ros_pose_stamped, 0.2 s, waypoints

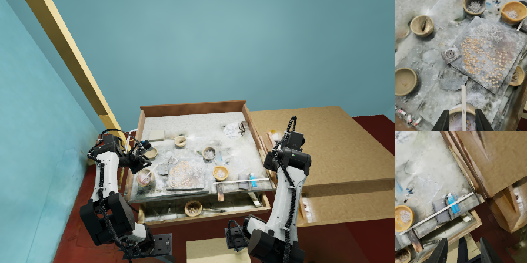R 208 -349 266, 43 -25 -87, -50 -87 0, 36. L 312 222 210, 36 -56 -75, -85 -53 -1, 28. Camera -128 5 878, 68 -5 -73, -8 -100 -1
right_pose: {position: {x: 0.2075, y: -0.3495, z: 0.2663}, orientation: {x: 0.934, y: -0.249, z: 0.246, w: 0.066}}
right_gripper: {position: 0.0363}
left_pose: {position: {x: 0.3124, y: 0.2217, z: 0.2100}, orientation: {x: 0.816, y: -0.457, z: 0.313, w: 0.166}}
left_gripper: {position: 0.0276}

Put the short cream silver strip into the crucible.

right_pose: {position: {x: 0.2080, y: -0.3492, z: 0.2658}, orientation: {x: 0.934, y: -0.253, z: 0.245, w: 0.069}}
right_gripper: {position: 0.0364}
left_pose: {position: {x: 0.3084, y: 0.2203, z: 0.2131}, orientation: {x: 0.820, y: -0.453, z: 0.306, w: 0.170}}
left_gripper: {position: 0.0284}
